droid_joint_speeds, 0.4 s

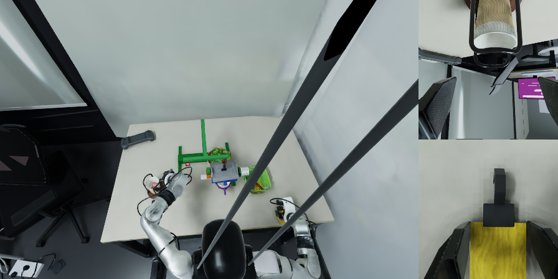R joints 5 -59 -15 -2 45 54 19, 242 -341 12, 57 3 -82, 8 -100 2, 53. L joints -101 58 -100 13 31 18 -84, 375 268 163, 34 68 -65, -89 45 0, 82. Camera -59 41 1023, 62 -3 -78, -6 -100 -1

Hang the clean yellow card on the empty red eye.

[-0.09, 0.01, -0.23, -0.61, 0.44, 0.66, -0.43, 0.85, 0.00, 0.00, 0.00, 0.00, 0.00, 0.00, 0.00, 0.00]
